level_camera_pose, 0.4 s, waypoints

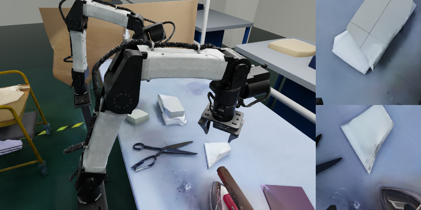R 185 426 431, 8 99 11, 85 -1 -53, 66. L -13 423 816, 30 90 -31, -69 -1 -72, 94. Camera 570, 0 59 81, 100 0 0
R546607358508599511585499447066 L497606454530590469431499428094

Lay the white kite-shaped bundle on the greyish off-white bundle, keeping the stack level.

R547615359504599512590501456066 L487592472564571472473486405094
